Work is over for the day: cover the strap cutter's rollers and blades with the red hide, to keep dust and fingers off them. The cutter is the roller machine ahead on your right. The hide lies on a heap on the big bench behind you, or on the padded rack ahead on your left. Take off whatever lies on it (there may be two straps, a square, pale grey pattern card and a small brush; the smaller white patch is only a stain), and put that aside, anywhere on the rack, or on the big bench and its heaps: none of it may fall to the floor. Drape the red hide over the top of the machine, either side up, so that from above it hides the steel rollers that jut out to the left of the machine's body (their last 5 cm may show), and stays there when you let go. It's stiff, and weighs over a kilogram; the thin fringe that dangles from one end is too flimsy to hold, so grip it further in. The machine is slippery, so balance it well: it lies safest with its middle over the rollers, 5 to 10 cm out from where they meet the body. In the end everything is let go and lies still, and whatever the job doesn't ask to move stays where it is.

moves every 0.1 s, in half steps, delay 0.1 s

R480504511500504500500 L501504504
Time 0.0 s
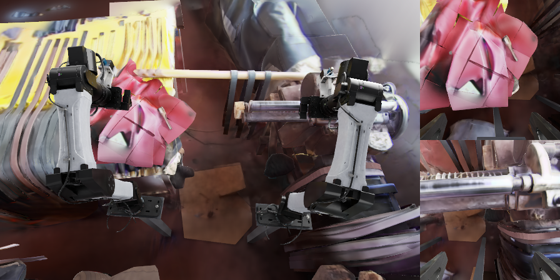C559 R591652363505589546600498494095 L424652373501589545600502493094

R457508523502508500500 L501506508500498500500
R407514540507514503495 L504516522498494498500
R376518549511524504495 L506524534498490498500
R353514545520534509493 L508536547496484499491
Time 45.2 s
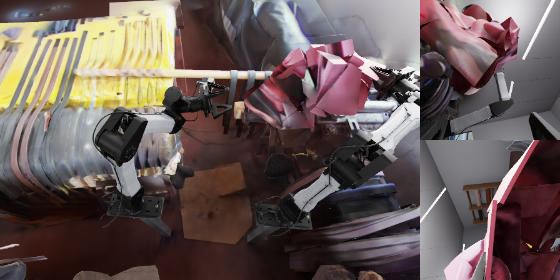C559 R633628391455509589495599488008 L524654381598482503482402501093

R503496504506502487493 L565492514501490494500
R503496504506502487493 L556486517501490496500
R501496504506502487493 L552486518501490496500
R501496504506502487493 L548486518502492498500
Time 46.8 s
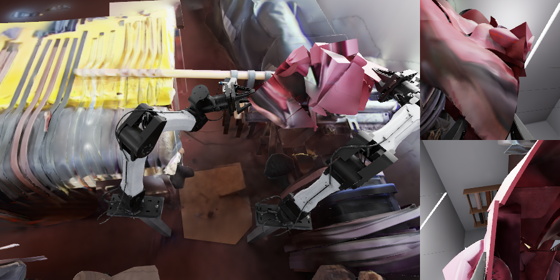C559 R636630390458510590492599486008 L543653384598480508479402507045

R487486508509496482493 L495470497517496493462
R487484506509496482493 L495470497517496493460
R487484506509496482493 L495470497517496493460
R487486506509496482493 L495470497517496493490
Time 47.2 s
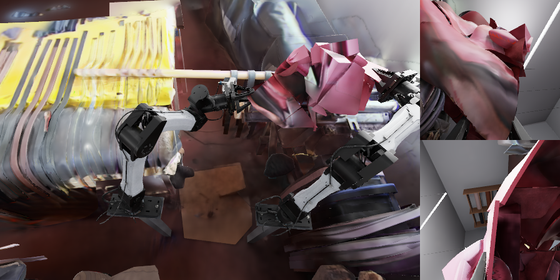C559 R636630390458510590492599486008 L543653384598480508479402507043

R487486506509496482493 L495470497517496493490
R487486506509496482493 L495470497517496493490
R487486506509496482493 L495470497517496493490
R487484506509496482493 L495470497517496493490
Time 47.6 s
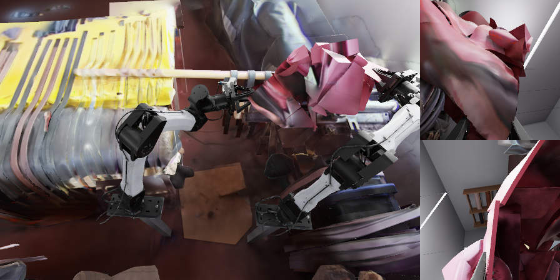C559 R636630390458510590493599486008 L543653384598480508479402507043

R487484506509496482493 L495470497517496493490
R487486506509496482493 L495470497517496493490
R487486506510496484493 L495470497517496493490
R487486506510496484493 L495470497517496493490
R487486506510496484493 L495470497517496493490
R487486506510496484493 L495470497517496493490
R487486506510496484493 L495470497517496493490
R487486506510496484493 L495470497517496493490
R487486506510496484493 L495470497517496493490
R487486506510496484493 L495470497517496493490
R487486506510496484493 L495470497517496493490
R487486506510496484493 L495470497517496493490
R487486506508496485493 L495470497517496493490
R487486506508496485493 L495470497517496493490
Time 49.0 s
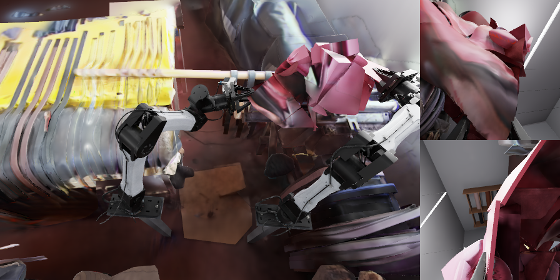C559 R636629390458510590494599487008 L543653384598480508479402507042

R487488506508496485493 L495470497517496493490
R487486506508496487493 L495470497517496493490
R487486506508496487493 L495470497517496493490
R487486506508496487493 L495470497517496493490
